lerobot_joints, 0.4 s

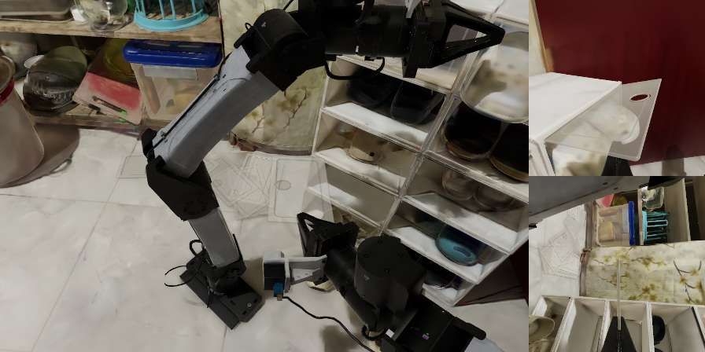R joints 85 86 67 9 15 -82, 87 170 322, 34 92 -17, 16 12 98, 2. L joints -29 81 122 -36 32 -4, 253 66 608, 48 -88 7, -88 -48 2, 0. Camera -196 5 786, 50 45 -74, 67 -74 0
{"right_j1.pos": 85.0, "right_j2.pos": 86.0, "right_j3.pos": 66.7, "right_j4.pos": 8.9, "right_j5.pos": 14.9, "right_j6.pos": -81.6, "right_grip.pos": 2, "left_j1.pos": -28.8, "left_j2.pos": 80.8, "left_j3.pos": 122.2, "left_j4.pos": -36.4, "left_j5.pos": 32.4, "left_j6.pos": -4.3, "left_grip.pos": 0}

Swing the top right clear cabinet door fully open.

{"right_j1.pos": 82.5, "right_j2.pos": 94.9, "right_j3.pos": 64.1, "right_j4.pos": 22.9, "right_j5.pos": 6.6, "right_j6.pos": -83.3, "right_grip.pos": 0, "left_j1.pos": -28.8, "left_j2.pos": 80.8, "left_j3.pos": 122.2, "left_j4.pos": -36.4, "left_j5.pos": 32.4, "left_j6.pos": -4.3, "left_grip.pos": 0}
